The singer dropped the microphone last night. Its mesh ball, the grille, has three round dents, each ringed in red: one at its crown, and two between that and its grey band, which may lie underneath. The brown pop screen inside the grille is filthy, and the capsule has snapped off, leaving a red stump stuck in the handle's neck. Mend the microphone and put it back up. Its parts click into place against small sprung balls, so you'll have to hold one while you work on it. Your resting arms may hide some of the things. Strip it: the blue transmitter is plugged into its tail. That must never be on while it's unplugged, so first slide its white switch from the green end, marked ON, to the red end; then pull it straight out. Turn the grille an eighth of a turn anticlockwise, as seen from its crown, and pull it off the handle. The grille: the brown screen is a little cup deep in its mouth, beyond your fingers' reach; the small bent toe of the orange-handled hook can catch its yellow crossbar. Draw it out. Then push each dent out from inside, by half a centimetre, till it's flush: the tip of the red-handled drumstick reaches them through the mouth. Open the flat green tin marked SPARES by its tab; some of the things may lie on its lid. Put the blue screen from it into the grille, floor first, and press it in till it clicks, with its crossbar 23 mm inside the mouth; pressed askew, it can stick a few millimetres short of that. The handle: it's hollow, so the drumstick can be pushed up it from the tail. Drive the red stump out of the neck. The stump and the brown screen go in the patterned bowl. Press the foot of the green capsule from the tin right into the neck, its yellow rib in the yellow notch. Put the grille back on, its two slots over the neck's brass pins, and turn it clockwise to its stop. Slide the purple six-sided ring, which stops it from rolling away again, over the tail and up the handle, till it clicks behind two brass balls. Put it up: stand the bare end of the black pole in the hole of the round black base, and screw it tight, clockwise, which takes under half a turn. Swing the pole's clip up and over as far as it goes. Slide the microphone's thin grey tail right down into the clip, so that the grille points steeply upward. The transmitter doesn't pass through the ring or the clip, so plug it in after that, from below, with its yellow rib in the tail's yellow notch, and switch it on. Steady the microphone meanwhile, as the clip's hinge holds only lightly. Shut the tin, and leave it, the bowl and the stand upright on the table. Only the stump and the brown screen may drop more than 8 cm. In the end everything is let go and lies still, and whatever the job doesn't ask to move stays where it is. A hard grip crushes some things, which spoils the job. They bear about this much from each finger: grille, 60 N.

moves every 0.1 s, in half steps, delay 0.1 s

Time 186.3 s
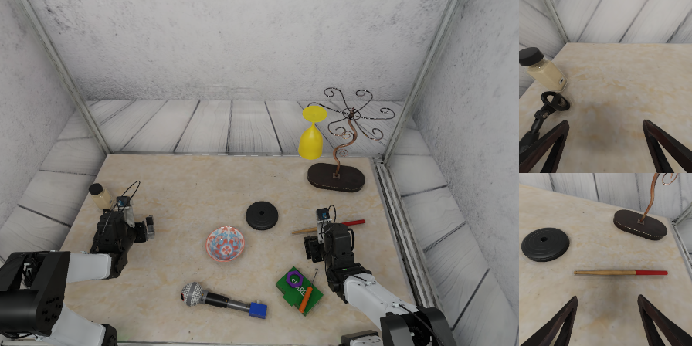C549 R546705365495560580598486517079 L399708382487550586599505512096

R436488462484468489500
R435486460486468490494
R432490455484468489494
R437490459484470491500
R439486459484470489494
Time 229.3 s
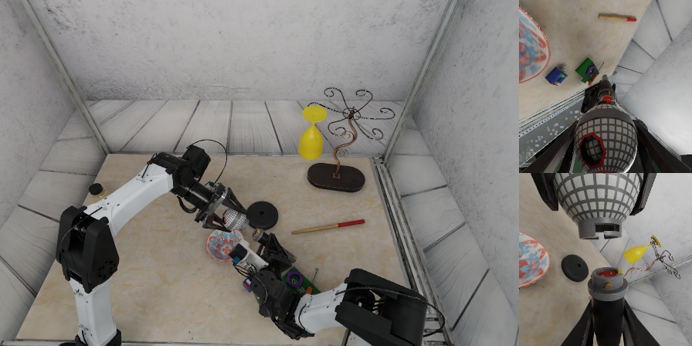C549 R507687353499510600559420508031 L486674357579553469561429535064

hold
hold
hold
R487498480490490507490 L488490505
R476494460479480515490 L476482512
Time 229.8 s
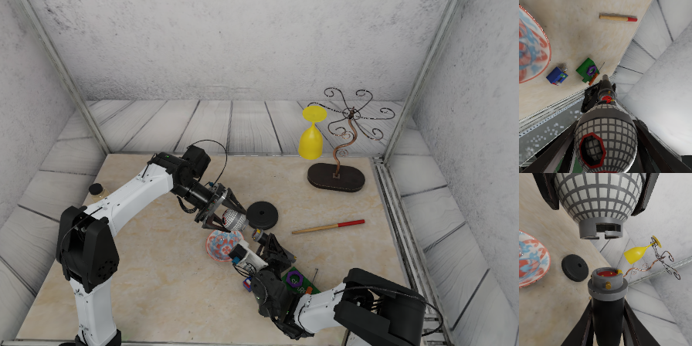C549 R506687353499510599559420509031 L486674357579553469561429535064

R468494445469474520490 L478484510
R459498440462474522490 L481490507
R458522444455476518490 L490498497
R464540446450480513490 L495500494
R470546447447484511490
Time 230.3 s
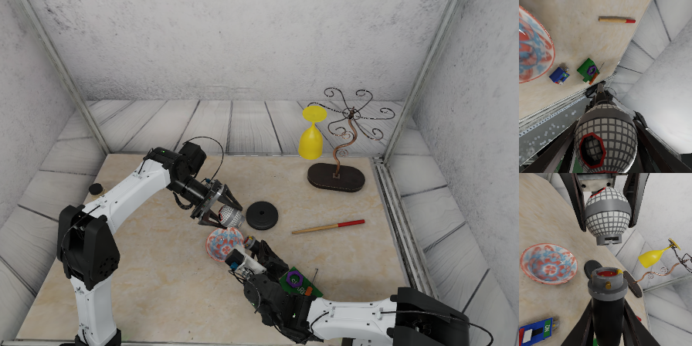C549 R499685343480527594566433534032 L484672358579553469561429535064

R470542447446488513490
R470538452445494515490
R470540452443496517490
R471546458444502513490
R473554459443504510490
